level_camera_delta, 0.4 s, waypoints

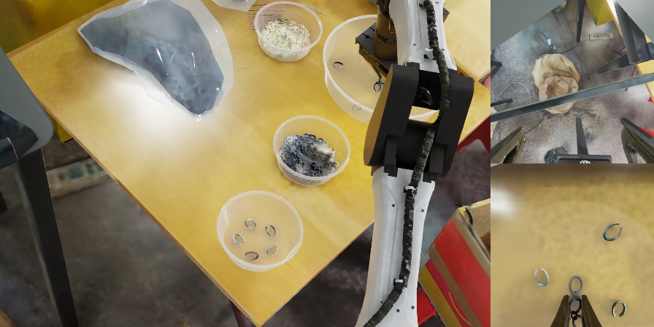R 328 818 745, 20 96 17, 64 0 -76, 14. L -282 523 303, -16 89 43, 94 1 34, 93. Camera 835, 9 83 56, 99 -11 0

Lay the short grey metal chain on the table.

R500430490500500500496
